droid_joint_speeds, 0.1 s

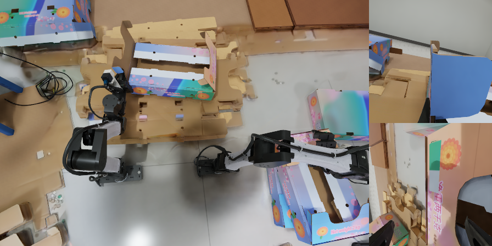R joints -105 104 99 -85 -44 -14, 30 -582 233, 68 -19 -71, -73 -6 -68, 91. L joints -8 84 24 68 -1 -14, 406 178 244, 98 -11 15, -14 -96 25, 3. Camera -151 -29 1017, 36 -6 -93, -8 -100 3

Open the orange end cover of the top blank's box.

[0.12, -0.01, -0.12, 0.21, 0.01, 0.14, 0.00, 0.00, 0.00, 0.00, 0.00, 0.00, 0.00, 1.00]
